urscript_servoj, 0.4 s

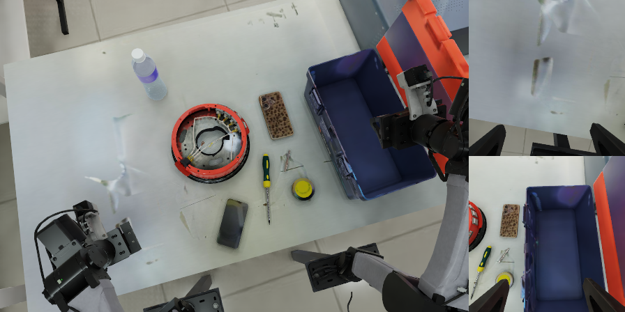R joints -29 81 98 -74 -18 -26, 309 -340 309, 60 2 -80, 3 -100 0, 80. L joints 26 70 65 -70 5 14, 219 326 162, 24 4 -97, 20 -98 1, 89. Camera 153 49 949, 24 -7 -97, -26 -97 0
servoj([-0.5096, 1.4054, 1.7169, -1.2973, -0.3067, -0.4501]) # right
rq_move(34) # right
servoj([0.4525, 1.2275, 1.1287, -1.2240, 0.0796, 0.2435]) # left
rq_move(8) # left

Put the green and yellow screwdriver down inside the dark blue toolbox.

servoj([-0.3081, 1.3180, 1.5232, -1.1995, -0.1583, -0.2455]) # right
rq_move(49) # right
rq_move(5) # left
